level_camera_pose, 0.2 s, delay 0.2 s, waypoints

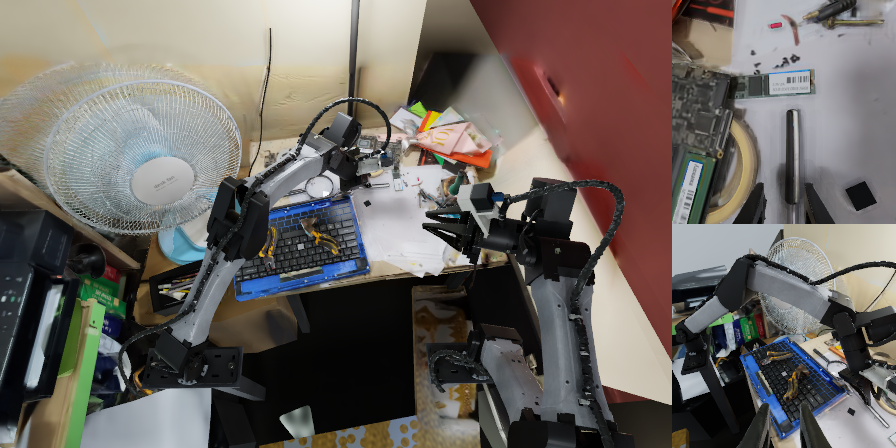R 151 595 318, -93 17 32, 33 1 94, 22. L 64 853 582, 55 81 18, 7 17 -98, 27. Camera 888, -2 88 47, 100 2 0
R538649330407517532533501594022 L516713395555581518507517402027

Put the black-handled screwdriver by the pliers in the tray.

R538649330407517533533501594022 L515719394555582516506515401028
